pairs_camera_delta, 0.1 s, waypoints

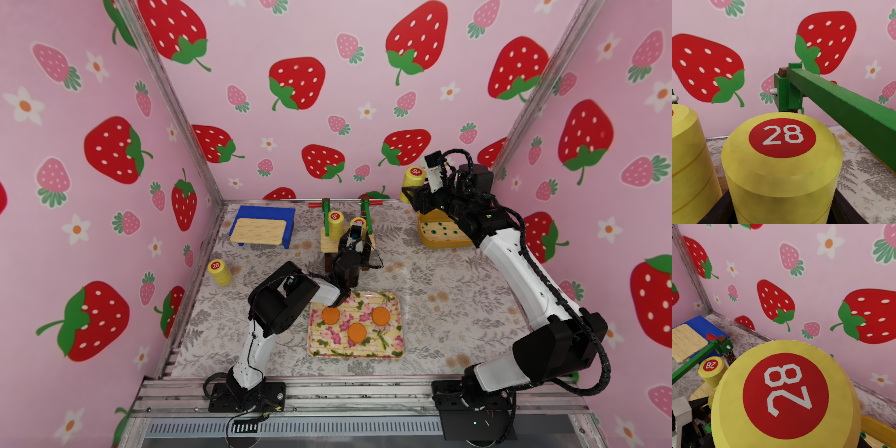R 215 -105 760, -50 -41 76, 84 -43 33, 56. L 74 31 927, 20 -75 63, 98 15 -14, 56. Camera 893, 0 -64 -77

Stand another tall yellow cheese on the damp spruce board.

R: position x=+0 y=+0 z=+0 rotation rx=+0.0 ry=-0.2 rz=-0.1 grip=-11 | L: position x=+2 y=+2 z=+4 rotation rx=+0.2 ry=-0.1 rz=+0.8 grip=-14
